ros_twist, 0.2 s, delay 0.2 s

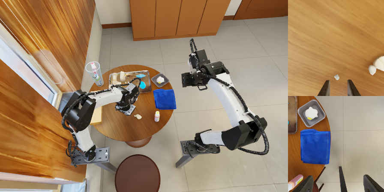R 284 -262 249, 47 0 -88, 0 -100 0, 69. L 237 97 28, 2 -1 -100, -58 -81 0, 24. Camera -193 2 900, 53 -2 -85, -7 -100 -3

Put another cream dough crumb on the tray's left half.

right_twist: {linear: {x: 0.000, y: 0.000, z: 0.000}, angular: {x: 0.00, y: 0.00, z: 0.00}}
right_gripper: {position: 0.069}
left_twist: {linear: {x: -0.004, y: 0.002, z: -0.001}, angular: {x: 0.01, y: 0.01, z: 0.00}}
left_gripper: {position: 0.024}
